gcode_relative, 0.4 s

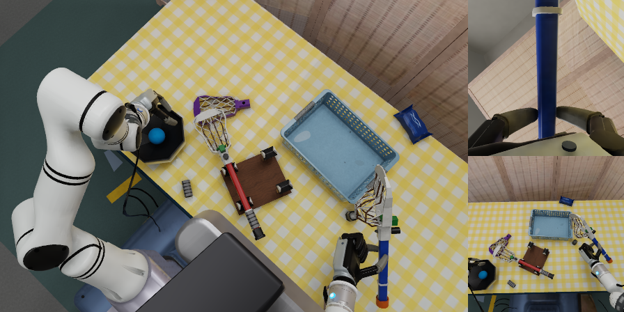R 435 -305 196, 78 -63 6, 43 45 -78, 17, tips -10 79 127, -9 121 133, -15 89 80, -33 88 75, -52 93 72. L 349 344 146, 32 -60 -73, 35 79 -50, 56, tips -7 64 130, -6 140 139, 5 90 80, 22 91 75, 41 97 72. Camera 210 -18 1110, 17 16 -97, 67 -74 0

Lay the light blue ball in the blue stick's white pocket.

T1 G91 G1 X5.2 Y45.8 Z33.1 A-8.3 B-12.2 C6.0 S0.0
T2 G91 G1 X4.3 Y26.9 Z-11.3 A12.6 B-0.2 C-11.0 S68.2
T2 M100 (thumb) -0.1 -1.9 0.1
T2 M100 (index) -0.2 2.2 0.2
